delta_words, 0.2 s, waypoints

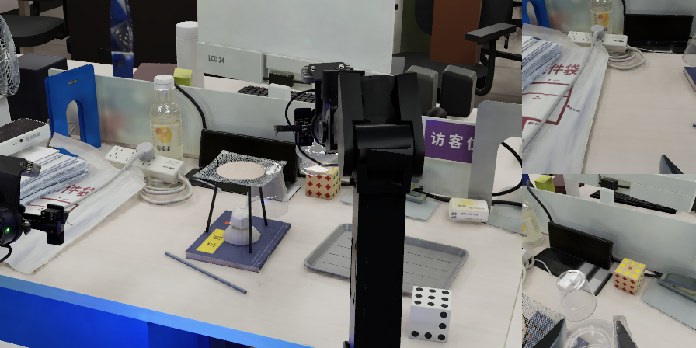R 96 470 1308, -13 29 95, 99 1 13, 31. L -354 578 1206, 31 21 93, 95 0 -32, 88. Camera 699, 0 39 92, 100 0 0

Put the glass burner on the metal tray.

R right 25 down 5 near 8 tipaway 2 ccw 2 close 7
